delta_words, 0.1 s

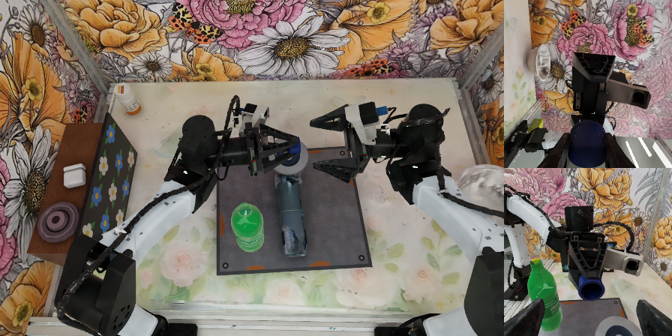R 100 599 348, -100 -1 2, 2 1 100, 93. L 51 607 349, 100 -1 8, -2 -99 10, 32. Camera 910, -4 89 45, 100 5 0

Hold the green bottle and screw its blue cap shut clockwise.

R right 8 down 12 near 16 cw 2 open 1 L left 25 up 8 near 4 tipnear 4 ccw 8 tipleft 5 close 32
